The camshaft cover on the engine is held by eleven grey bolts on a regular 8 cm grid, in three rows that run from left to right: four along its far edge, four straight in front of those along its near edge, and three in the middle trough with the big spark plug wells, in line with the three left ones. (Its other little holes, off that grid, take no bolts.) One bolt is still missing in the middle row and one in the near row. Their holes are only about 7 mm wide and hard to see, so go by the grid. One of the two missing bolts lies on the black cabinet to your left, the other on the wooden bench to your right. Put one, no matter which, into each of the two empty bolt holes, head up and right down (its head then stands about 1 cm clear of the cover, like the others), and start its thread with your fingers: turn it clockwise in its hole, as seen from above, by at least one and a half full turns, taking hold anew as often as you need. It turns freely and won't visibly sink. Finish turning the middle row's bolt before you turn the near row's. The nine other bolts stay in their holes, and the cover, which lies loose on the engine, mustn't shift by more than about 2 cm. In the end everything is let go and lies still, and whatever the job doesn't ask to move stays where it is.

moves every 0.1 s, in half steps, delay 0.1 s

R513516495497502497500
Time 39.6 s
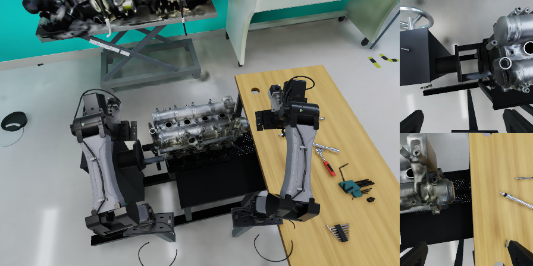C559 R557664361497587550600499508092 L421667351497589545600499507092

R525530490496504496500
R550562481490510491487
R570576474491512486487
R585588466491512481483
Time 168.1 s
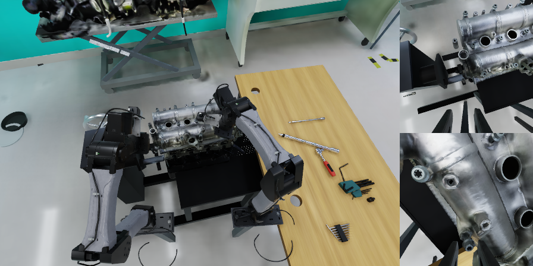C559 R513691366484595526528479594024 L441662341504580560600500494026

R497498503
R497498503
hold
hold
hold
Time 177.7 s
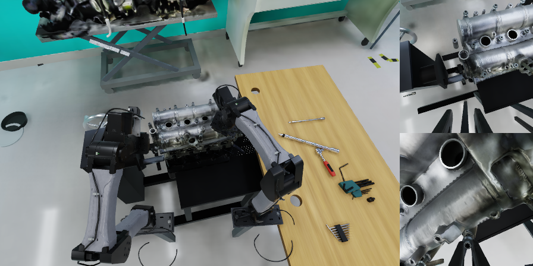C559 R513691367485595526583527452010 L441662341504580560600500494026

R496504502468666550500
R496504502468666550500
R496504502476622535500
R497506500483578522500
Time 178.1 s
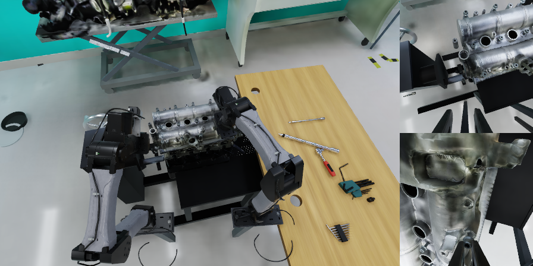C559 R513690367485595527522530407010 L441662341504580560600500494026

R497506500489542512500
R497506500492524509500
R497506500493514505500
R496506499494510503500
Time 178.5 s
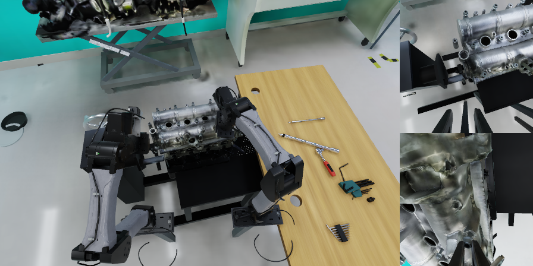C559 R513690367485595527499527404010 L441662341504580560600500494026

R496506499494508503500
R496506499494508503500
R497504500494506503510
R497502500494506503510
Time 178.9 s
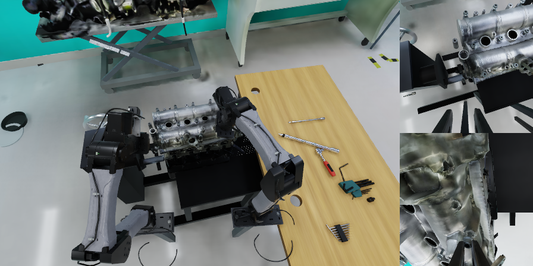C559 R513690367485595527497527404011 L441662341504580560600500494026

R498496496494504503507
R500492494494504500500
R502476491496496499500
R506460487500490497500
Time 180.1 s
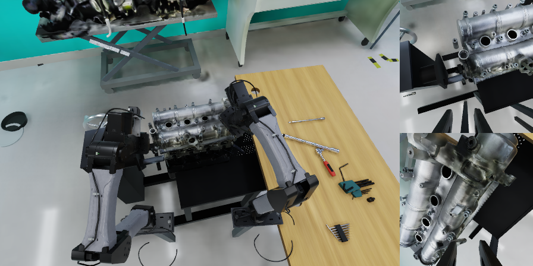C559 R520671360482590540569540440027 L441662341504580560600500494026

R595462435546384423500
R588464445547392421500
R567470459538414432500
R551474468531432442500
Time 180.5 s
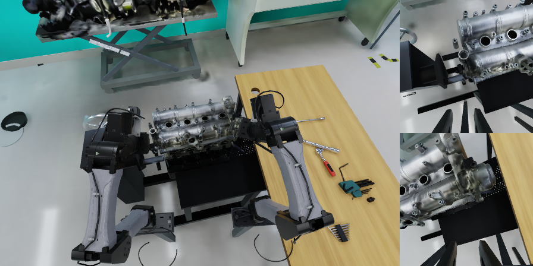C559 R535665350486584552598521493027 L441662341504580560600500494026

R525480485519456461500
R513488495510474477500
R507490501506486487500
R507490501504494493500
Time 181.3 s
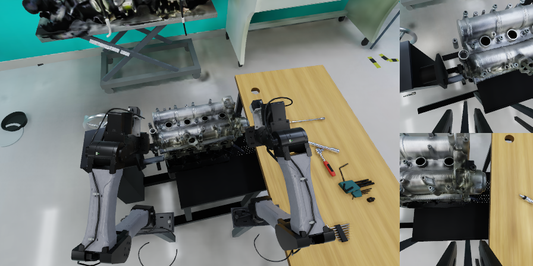C559 R539664347488581557598500520027 L441662341504580560600500494026

R503490500
R501490499
R501490499
R500492500
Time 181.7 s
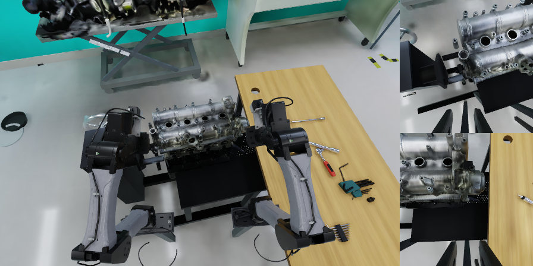C559 R540663348489581557598500519027 L441662341504580560600500494026

R499496499
hold
hold
hold
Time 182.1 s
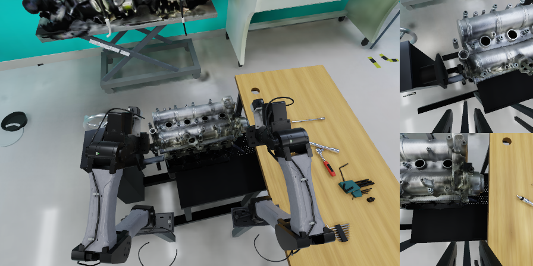C559 R540663348489581558598499519027 L441662341504580560600500494026

hold
hold
hold
hold
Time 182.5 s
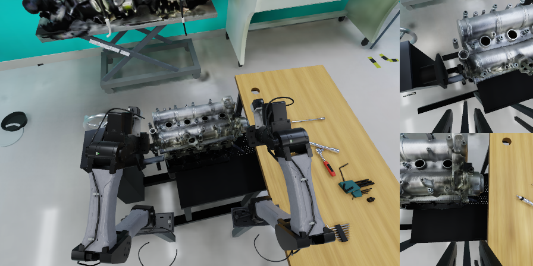C559 R540663348489581558598499519027 L441662341504580560600500494026

hold
hold
hold
hold
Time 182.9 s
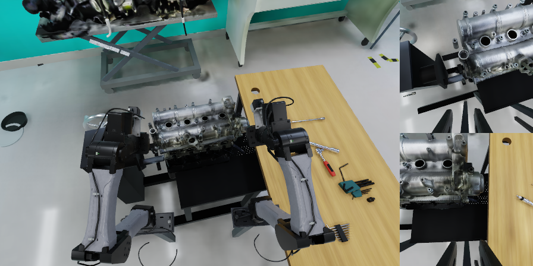C559 R540663348489581558598499519027 L441662341504580560600500494026

hold
hold
hold
hold
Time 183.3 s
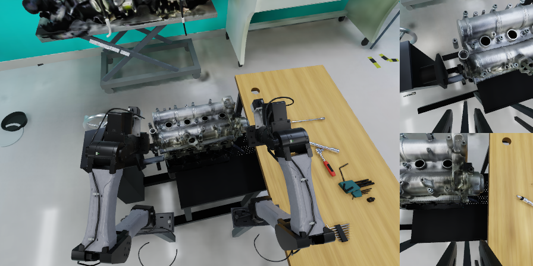C559 R540663348489581558598500519027 L441662341504580560600500494026

done
